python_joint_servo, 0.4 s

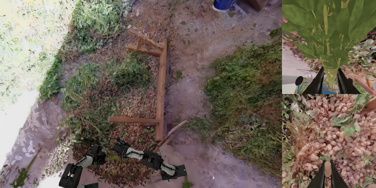R joints 59 129 83 -26 15 31, 280 20 95, 37 12 -92, 41 -91 5, 11. L joints -25 104 37 -16 24 -109, 205 188 78, -8 -41 -91, 99 -14 -2, 30. Camera 70 -101 1520, 44 -8 -89, -18 -98 0
right.servo_j([1.024, 2.256, 1.442, -0.448, 0.263, 0.548])
right.gripper.move(0.011)
left.servo_j([-0.441, 1.821, 0.637, -0.274, 0.415, -1.896])
left.gripper.move(0.030)

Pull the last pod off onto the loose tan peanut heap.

right.servo_j([0.932, 2.073, 0.972, 0.306, 0.433, 0.386])
right.gripper.move(0.009)
left.servo_j([-0.441, 1.820, 0.637, -0.274, 0.416, -1.896])
left.gripper.move(0.000)
